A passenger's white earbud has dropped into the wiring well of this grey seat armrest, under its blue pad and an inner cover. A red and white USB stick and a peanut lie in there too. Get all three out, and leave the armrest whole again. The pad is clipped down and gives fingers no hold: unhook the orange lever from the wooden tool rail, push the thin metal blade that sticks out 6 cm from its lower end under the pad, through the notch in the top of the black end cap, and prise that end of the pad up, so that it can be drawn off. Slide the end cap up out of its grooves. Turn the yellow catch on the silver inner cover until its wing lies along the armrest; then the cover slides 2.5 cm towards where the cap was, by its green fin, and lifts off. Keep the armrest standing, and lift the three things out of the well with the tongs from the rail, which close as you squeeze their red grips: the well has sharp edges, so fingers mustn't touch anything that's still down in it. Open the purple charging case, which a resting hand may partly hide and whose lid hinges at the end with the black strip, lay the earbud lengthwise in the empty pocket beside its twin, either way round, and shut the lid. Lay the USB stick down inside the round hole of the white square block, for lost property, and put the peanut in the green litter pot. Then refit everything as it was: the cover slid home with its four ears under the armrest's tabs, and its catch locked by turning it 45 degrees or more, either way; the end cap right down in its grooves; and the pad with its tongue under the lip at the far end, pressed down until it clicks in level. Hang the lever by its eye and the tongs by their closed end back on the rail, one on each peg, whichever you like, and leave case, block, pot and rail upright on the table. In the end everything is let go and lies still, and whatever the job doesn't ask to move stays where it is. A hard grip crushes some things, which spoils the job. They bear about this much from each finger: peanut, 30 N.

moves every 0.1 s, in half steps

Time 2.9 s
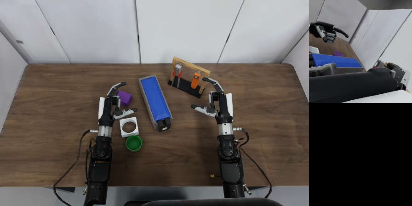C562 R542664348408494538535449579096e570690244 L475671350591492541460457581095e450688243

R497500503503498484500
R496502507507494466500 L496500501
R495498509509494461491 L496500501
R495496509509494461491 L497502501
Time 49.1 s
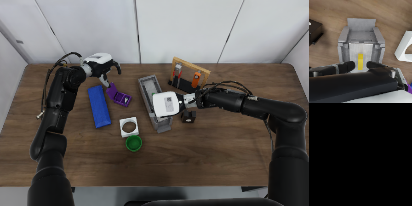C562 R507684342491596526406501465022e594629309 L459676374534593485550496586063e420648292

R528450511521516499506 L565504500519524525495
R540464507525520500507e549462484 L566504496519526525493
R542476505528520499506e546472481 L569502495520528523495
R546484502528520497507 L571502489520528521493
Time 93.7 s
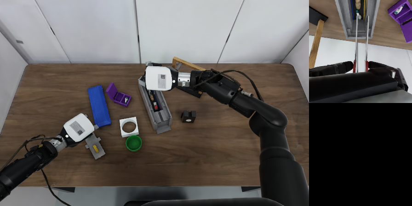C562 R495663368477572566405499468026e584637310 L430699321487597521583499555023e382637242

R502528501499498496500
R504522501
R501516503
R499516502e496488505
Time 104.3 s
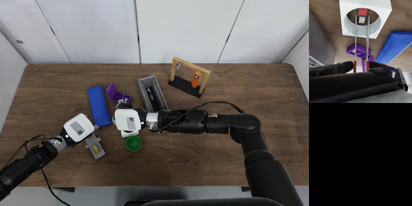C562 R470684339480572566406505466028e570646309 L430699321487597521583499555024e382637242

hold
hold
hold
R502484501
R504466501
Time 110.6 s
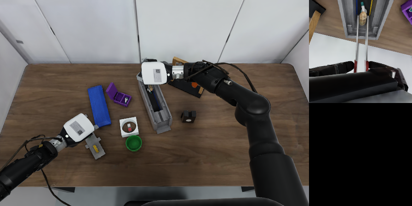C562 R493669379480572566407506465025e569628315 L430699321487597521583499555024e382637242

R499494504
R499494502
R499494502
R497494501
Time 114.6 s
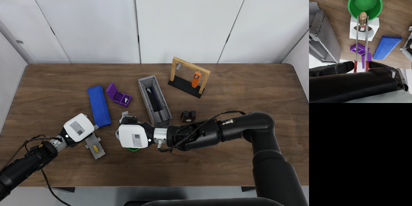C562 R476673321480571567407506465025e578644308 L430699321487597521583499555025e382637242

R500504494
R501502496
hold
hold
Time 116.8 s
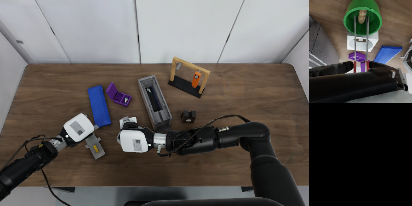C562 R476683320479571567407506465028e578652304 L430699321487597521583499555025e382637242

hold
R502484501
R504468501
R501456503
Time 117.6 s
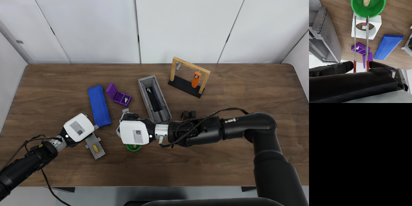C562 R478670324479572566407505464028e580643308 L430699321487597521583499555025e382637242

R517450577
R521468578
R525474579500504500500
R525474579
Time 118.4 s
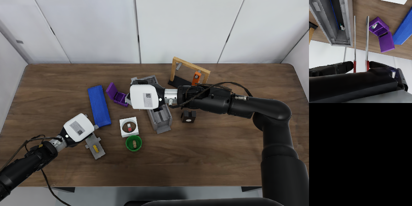C562 R485662351478572566407505464028e583630312 L430699321487597521583499555025e382637242

R524488581
R522490583499502502500
R519492578
R517496577e468470515
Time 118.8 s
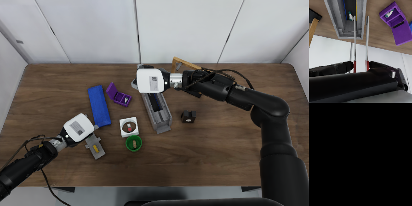C562 R489661366478573565406503465028e580627314 L430699321487597521583499555025e382637242

R518498573e463470515
R518500567
R514500553
R507512532
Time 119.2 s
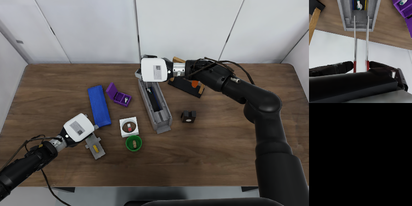C562 R492661377478572565406503466029e574625316 L430699321487597521583499555025e382637242

R503520516
R502524507
R503524505
R503520505e491498501
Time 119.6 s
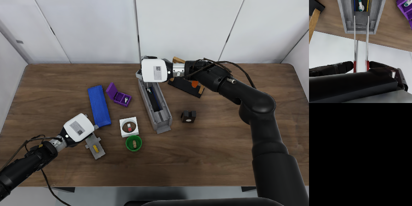C562 R492665378478573565406503466029e571626316 L430699321487597521583499555025e382637242

R501516504e491496501
R503516503
R501510504
R501506504
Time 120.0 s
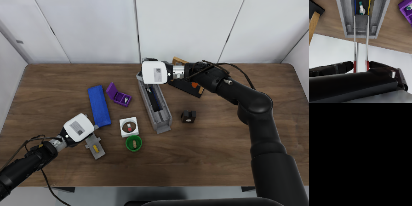C562 R493668379479573565406504466029e570627316 L430699321487597521583499555025e382637242

R499502504
hold
hold
hold
hold
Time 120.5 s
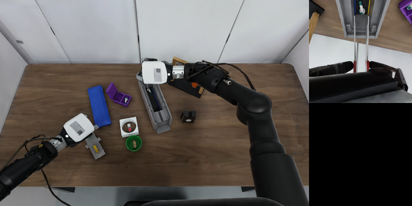C562 R493668379479573565406504466029e570627316 L430699321487597521583499555025e382637242

R504506499511502504500
R506514496521502507500
R506524489520500509500
R508526490520500509500
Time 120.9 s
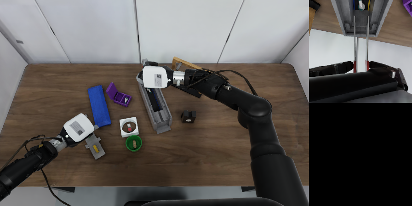C562 R493670379476561575406504467029e572632314 L430699321487597521583499555025e382637242

R503522490520500509500
R500520487520500509500
R500522487520500509500
R500522487523500507500
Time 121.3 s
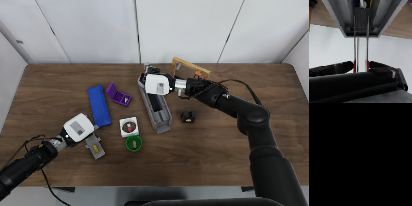C562 R493673377473547584406503467029e572639311 L430699321487597521583499555025e382637242

R497536495513500504500
R497550501504500501500e465556478
R498544506e463550479
R501532509496506507500
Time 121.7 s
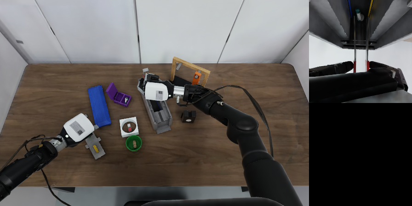C562 R492681377471542586406504466029e567647308 L430699321487597521583499555025e382637242

R503518509496504505500
R504510508
R501504504500502500468
R501502503500502500468
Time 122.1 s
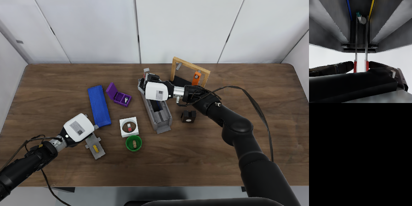C562 R493682378471542586406503467026e564649308 L430699321487597521583499555025e382637242

R502502501500502500480
R502502501500502500480
R502504501498500499480
hold
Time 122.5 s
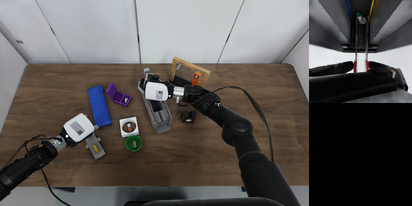C562 R493682378471542586405503467026e565649308 L430699321487597521583499555025e382637242

hold
R503484499501500496490
R505466497502500494490
R504454495496498492490
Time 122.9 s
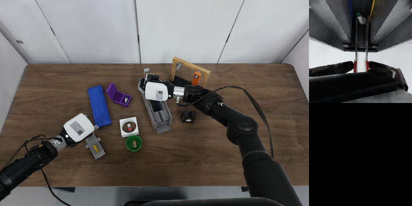C562 R493681377474545586405505468026e569647308 L430699321487597521583499555025e382637242

R500444500492498493490e539472509
R497450503485498495490e522470511
R495454509476500496490
R496464511475500492490
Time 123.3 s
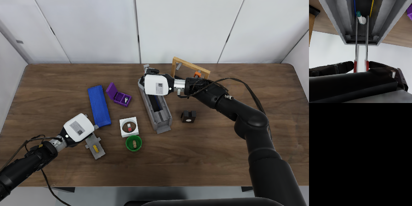C562 R494675377476558578406506467026e573641311 L430699321487597521583499555025e382637242

R495462515475500492490
R492464512475498492490
R488464511475496492490
R489470507486498498490
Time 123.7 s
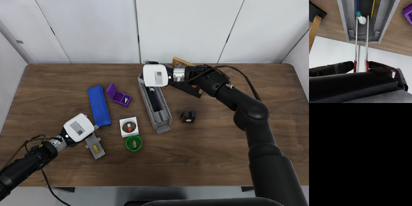C562 R494671379480572566406506466026e570633314 L430699321487597521583499555025e382637242

R490476505
R496488501
R496494499
R497494501
R496494501
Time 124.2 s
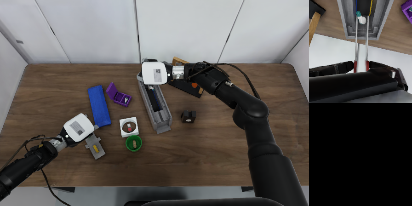C562 R493670379480573566406505466026e570632314 L430699321487597521583499555025e382637242

R496494499
R498496499
R499496502
hold
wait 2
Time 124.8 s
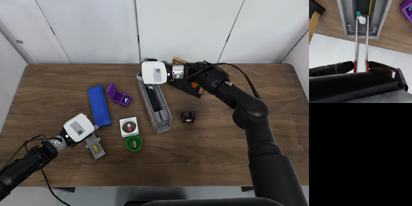C562 R493669379480572566406505466026e570632314 L430699321487597521583499555025e382637242

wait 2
R502486501
R504470501
R485456499504512499490
R471450499509524499490
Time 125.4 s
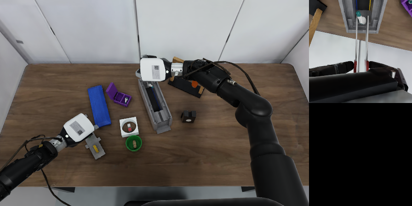C562 R492664380485572567404507472026e571630315 L430699321487597521583499555025e382637242

R449468483508526501490e501490503
R433488474510528503490e477504501
R433510474511530497490
R431516471509532499490
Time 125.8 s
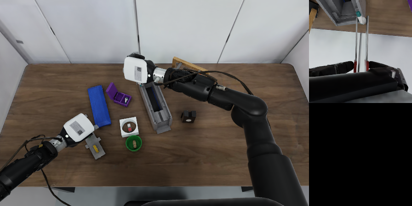C562 R481661378502567574400507496026e566631315 L430699321487597521583499555025e382637242

R435526475508534501490
R438534478508534501490
R440540476506532500490
R447540481504528501490
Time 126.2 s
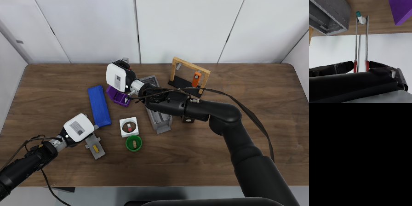C562 R469665375519563576402507519026e551638312 L430699321487597521583499555025e382637242

R459536485504522501490
R474534489504516499490e445544468
R485532493503512499490e462544469
R495536496496510501490
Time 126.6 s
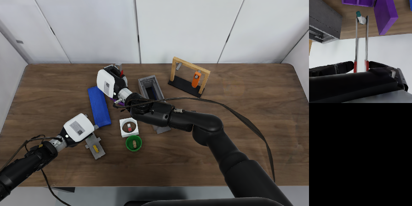C562 R463670373526560575404506528026e540644306 L430699321487597521583499555025e382637242

R498530499497508501490
R498522499502506501490
R496518499
R493518496502504501490
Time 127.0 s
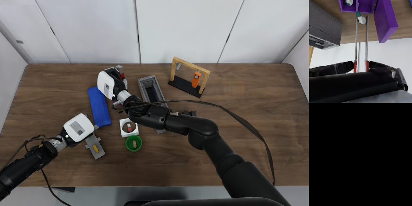C562 R463674373529561574405506532026e537647304 L430699321487597521583499555025e382637242

R494516498e480524479
R497514497501504498490e485524481
R501516496
R503508499
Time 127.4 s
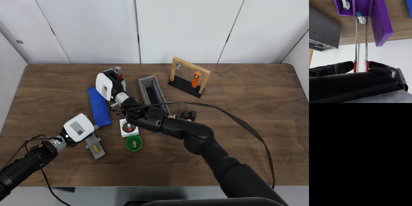C562 R461676373530560574406506533026e534649302 L430699321487597521583499555025e382637242

R504504501
R504504501
R504502499
hold
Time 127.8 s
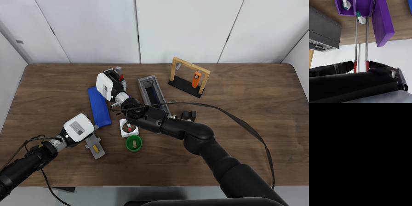C562 R462676373530560574406506534026e534650301 L430699321487597521583499555025e382637242

hold
hold
hold
R500508500
R499518502
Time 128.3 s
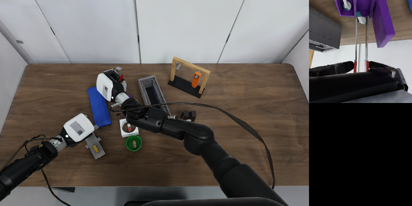C562 R462677373531560574406506534026e534650301 L430699321487597521583499555025e382637242

R501524503
R498522499
R498522499
R498522499e487518481
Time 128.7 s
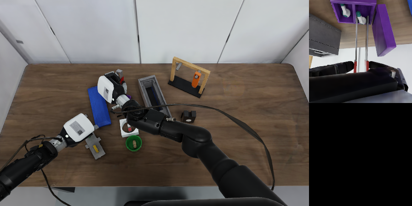C562 R462681373531559574406506534026e532652299 L430699321487597521583499555025e382637242

R500516500e490516484
R501514498
R500506500499500502516
R498502499500500500516
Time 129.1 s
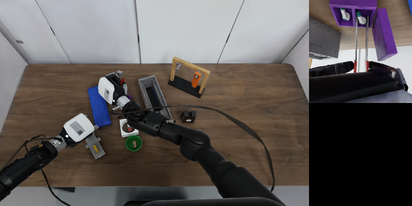C562 R462683373531560574406506534027e531653298 L430699321487597521583499555025e382637242

R498502499500500500510
hold
hold
hold
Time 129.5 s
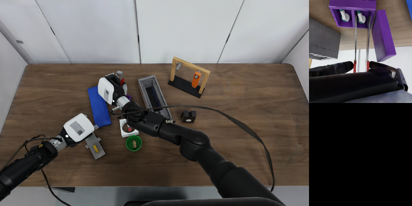C562 R462683373531560574406507534029e532653298 L430699321487597521583499555025e382637242

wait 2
R501478503
R503456503
R521428500502500501500
R544410502504502499500
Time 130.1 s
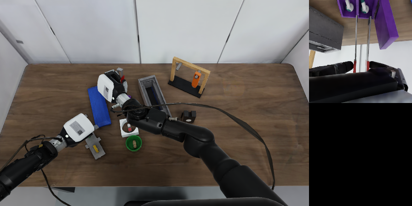C562 R464675372532560574406507535029e537652301 L430699321487597521583499555025e382637242

R573414501509502499500
R592426496509502499500
R590446495507502498500
R578460494507502498500
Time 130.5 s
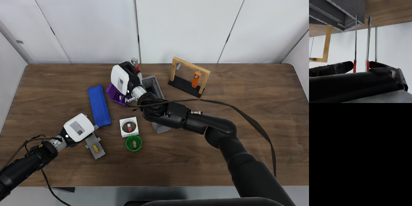C562 R481661373535554577408506538029e553650306 L430699321487597521583499555025e382637242

R570468491505502497500
R544482493
R546484494505502497500
R563486493506504496500
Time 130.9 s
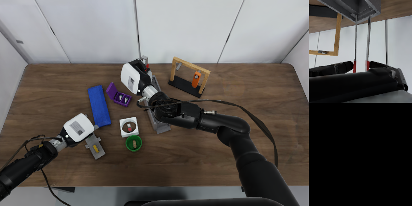C562 R490656371536551578408505539029e563650307 L430699321487597521583499555025e382637242

R576484493508504496500
R554490496505502497500e545508491
R552504494508502496500
R563512489509504497500
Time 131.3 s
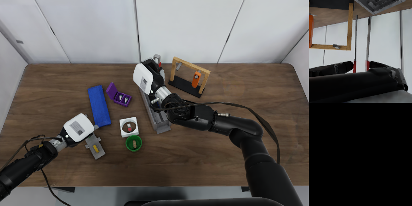C562 R502654371539545580409505541029e573651305 L430699321487597521583499555025e382637242

R574518486510504495500
R566540490510506495500
R550556489508504494500
R537564489506504496500
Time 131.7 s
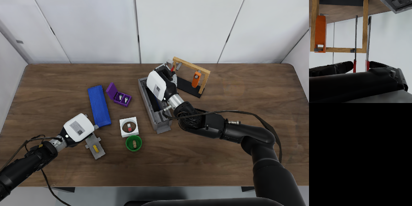C562 R513660369543537582411504545029e582655300 L430699321487597521583499555025e382637242

R530556491504504495500
R521536494
R514528502
R508524507502500501500e498524480
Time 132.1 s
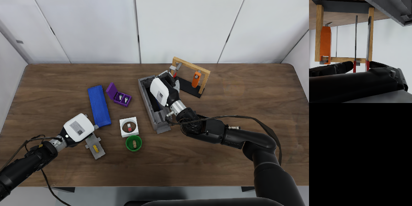C562 R517667369544534583411505546029e584659297 L430699321487597521583499555025e382637242

R510524508e495528477
R511528506500504500500
R505524504
R503520503
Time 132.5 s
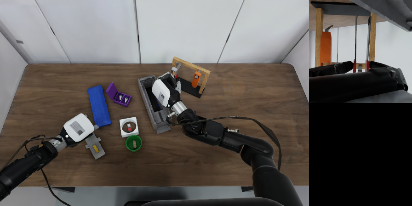C562 R518671371546533582412505547029e583663294 L430699321487597521583499555025e382637242

R503516503
R505514504503500499500
R503512503e493520483
R500508500e492518485
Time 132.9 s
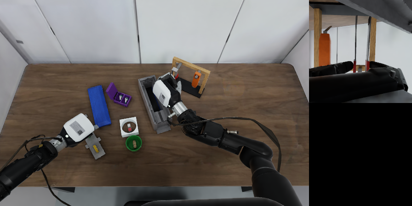C562 R519673371546532583412504547029e583665292 L430699321487597521583499555025e382637242

R501508498
R503504499
hold
hold
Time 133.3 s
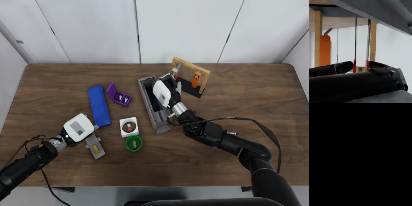C562 R519673371546532583412504547029e583666291 L430699321487597521583499555025e382637242

hold
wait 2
R507500511
R512500521
R517500526503498499500
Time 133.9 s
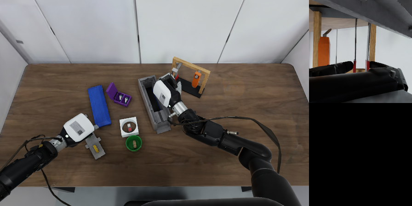C562 R520674373545532583411505546029e583666291 L430699321487597521583499555025e382637242

R518496529
R518492529e500500500
R516492528503500499500e497504497
R518496529503500499500
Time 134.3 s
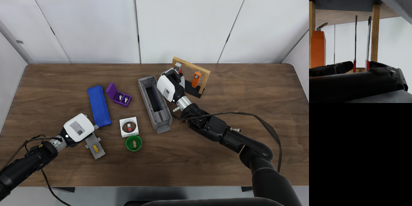C562 R523673378544530584411505545029e583665292 L430699321487597521583499555025e382637242

R515504524503498499500
R512502516
R504504508
R497506501e489516490
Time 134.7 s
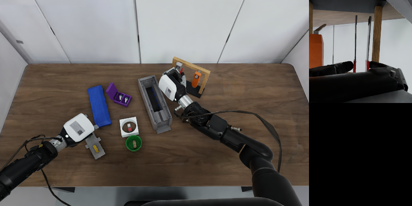C562 R525675381544528585411506544029e583665292 L430699321487597521583499555025e382637242

R496510499e486520485
R497510497
R499514497
R502514501
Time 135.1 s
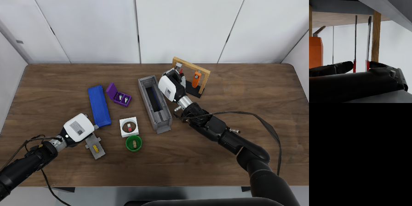C562 R524676380544529585411505544029e582667290 L430699321487597521583499555025e382637242

R499514502
R500508500
Re494508492
Re494508492
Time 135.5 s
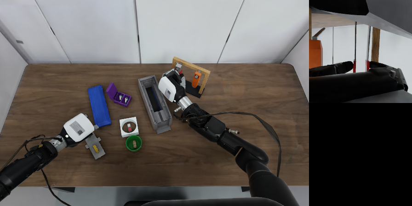C562 R524677381544528585410505544029e581668289 L430699321487597521583499555025e382637242

hold
hold
hold
hold
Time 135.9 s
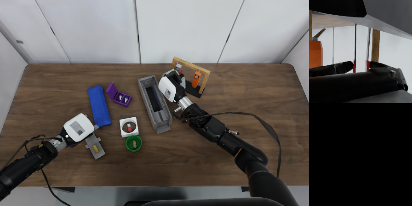C562 R524678380544529585411505544029e581669289 L430699321487597521583499555025e382637242

R500500500500500500520 L501506498500500500486
R500502500500500500520 L503510497500498500486
R500502500500500500510 L505508497500498500495
L504506499
